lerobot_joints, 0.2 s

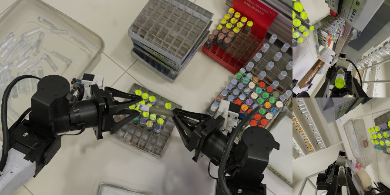R joints 0 64 28 14 -57 90, 291 -72 212, 50 84 -20, -36 0 -93, 13. L joints -13 66 35 7 46 -99, 290 21 215, 46 -84 -29, 51 -1 86, 35. Camera 52 -58 970, 33 7 -94, 22 -98 0
{"right_j1.pos": -0.1, "right_j2.pos": 64.2, "right_j3.pos": 28.1, "right_j4.pos": 14.3, "right_j5.pos": -56.6, "right_j6.pos": 89.8, "right_grip.pos": 14, "left_j1.pos": -13.5, "left_j2.pos": 65.9, "left_j3.pos": 34.5, "left_j4.pos": 6.9, "left_j5.pos": 45.6, "left_j6.pos": -98.7, "left_grip.pos": 38}

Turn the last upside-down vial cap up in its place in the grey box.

{"right_j1.pos": -0.1, "right_j2.pos": 64.2, "right_j3.pos": 28.1, "right_j4.pos": 14.3, "right_j5.pos": -56.5, "right_j6.pos": 89.8, "right_grip.pos": 0, "left_j1.pos": -13.5, "left_j2.pos": 66.0, "left_j3.pos": 33.5, "left_j4.pos": 8.4, "left_j5.pos": 45.0, "left_j6.pos": -99.2, "left_grip.pos": 39}
